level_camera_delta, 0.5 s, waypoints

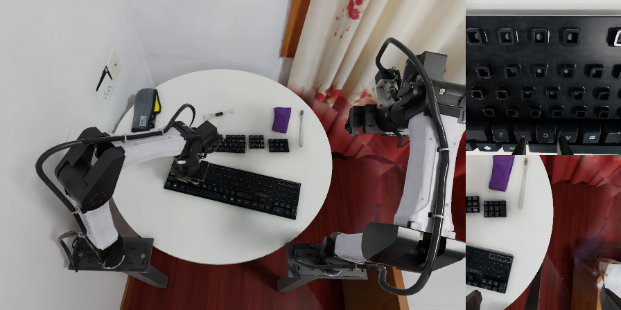R 342 560 412, -1 90 45, 100 2 -2, 92. L -118 829 389, -2 100 0, 97 2 -22, 23. Camera 869, 2 86 50, 100 -2 0

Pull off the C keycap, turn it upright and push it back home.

R500500500 L502503496499499499493
